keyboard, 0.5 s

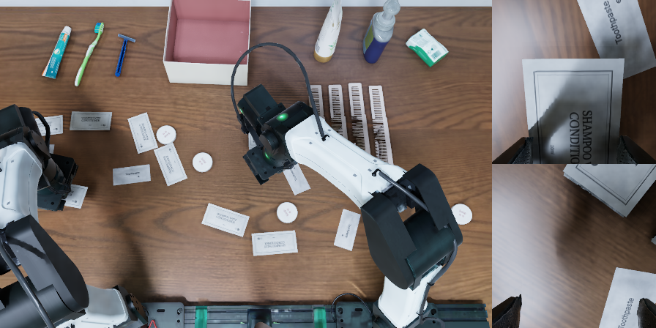R 60 836 288, -5 99 10, 84 -1 55, 64. L -371 818 218, -16 99 -1, 18 4 98, 46. Camera 891, 1 95 32, 100 -1 0

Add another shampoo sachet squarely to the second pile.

R> d6 s58 k1 q20 j1 L> d67 w28 e13 x6
